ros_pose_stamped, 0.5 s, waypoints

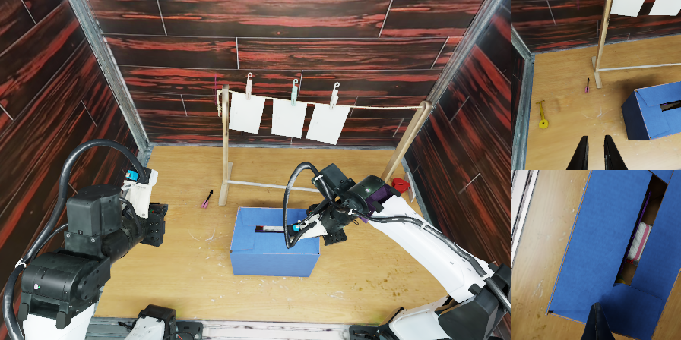R 218 -88 219, 5 34 -94, 94 31 16, 0. L 193 268 386, 79 -17 -59, -20 -98 2, 17. Camera -101 53 893, 63 2 -78, 3 -100 0
right_pose: {position: {x: 0.2182, y: -0.0876, z: 0.2185}, orientation: {x: -0.568, y: -0.804, z: -0.155, w: 0.081}}
right_gripper: {position: 0.0000}
left_pose: {position: {x: 0.1929, y: 0.2684, z: 0.3864}, orientation: {x: 0.887, y: -0.085, z: 0.450, w: 0.052}}
left_gripper: {position: 0.0171}

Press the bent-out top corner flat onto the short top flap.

right_pose: {position: {x: 0.2515, y: -0.1186, z: 0.2259}, orientation: {x: -0.489, y: -0.848, z: -0.180, w: 0.094}}
left_pose: {position: {x: 0.1928, y: 0.2335, z: 0.3235}, orientation: {x: 0.927, y: -0.148, z: 0.327, w: 0.111}}
left_gripper: {position: 0.0000}
